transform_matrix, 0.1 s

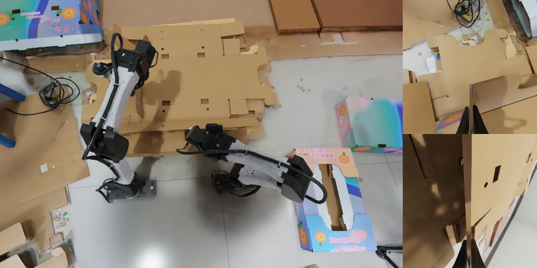R 209 -144 148, 75 -21 -63, 64 -2 77, 3. L 352 214 278, 30 57 -76, 95 -24 19, 3. Camera -151 -29 1017, 36 -6 -93, -8 -100 3
right matrix: 0.174 0.639 0.749 0.209 0.978 -0.022 -0.208 -0.144 -0.117 0.769 -0.629 0.148; gripper: 0.003
left matrix: 0.076 0.950 0.301 0.352 0.784 -0.244 0.571 0.214 0.617 0.193 -0.763 0.278; gripper: 0.003

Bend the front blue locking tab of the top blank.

right matrix: 0.178 0.642 0.746 0.209 0.977 -0.025 -0.212 -0.145 -0.118 0.767 -0.631 0.146; gripper: 0.000
left matrix: 0.069 0.951 0.303 0.352 0.783 -0.240 0.574 0.215 0.618 0.197 -0.761 0.279; gripper: 0.000
